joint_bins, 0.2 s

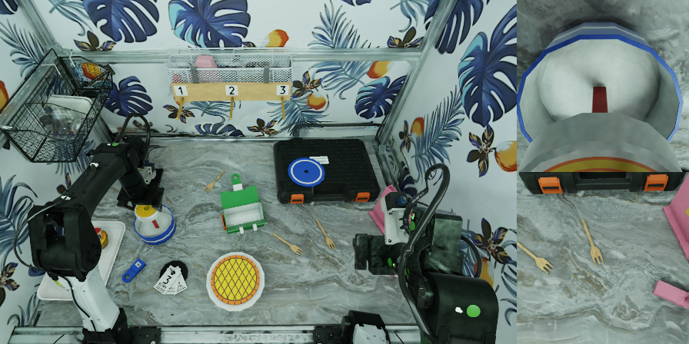R joints -8 44 85 -90 -4 -6, 135 -311 329, 65 0 -76, 0 -100 0, 94. L joints 3 108 93 -75 1 0, 352 284 129, -1 0 -100, -4 -100 0, 77. Camera -127 -58 898, 63 0 -78, -1 -100 0

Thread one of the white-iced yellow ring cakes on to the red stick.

128 128 128 128 128 128 255 129 128 126 132 129 129 204
